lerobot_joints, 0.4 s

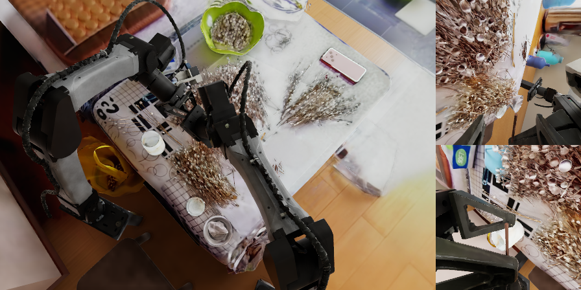R joints 48 123 108 -40 -24 62, 315 145 151, 5 66 -75, -8 -74 -67, 1. L joints -4 113 90 -69 51 1, 355 152 145, -8 -78 -63, -4 -62 78, 57. Camera 95 -54 786, 31 15 -94, 43 -90 0
{"right_j1.pos": 47.9, "right_j2.pos": 123.3, "right_j3.pos": 108.2, "right_j4.pos": -39.6, "right_j5.pos": -24.1, "right_j6.pos": 61.5, "right_grip.pos": 1, "left_j1.pos": -4.4, "left_j2.pos": 113.0, "left_j3.pos": 89.7, "left_j4.pos": -68.6, "left_j5.pos": 51.3, "left_j6.pos": 0.8, "left_grip.pos": 61}

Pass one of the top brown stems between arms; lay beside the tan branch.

{"right_j1.pos": 47.9, "right_j2.pos": 122.9, "right_j3.pos": 107.9, "right_j4.pos": -39.4, "right_j5.pos": -24.0, "right_j6.pos": 61.6, "right_grip.pos": 0, "left_j1.pos": -5.5, "left_j2.pos": 111.1, "left_j3.pos": 87.9, "left_j4.pos": -66.9, "left_j5.pos": 52.4, "left_j6.pos": -1.3, "left_grip.pos": 48}
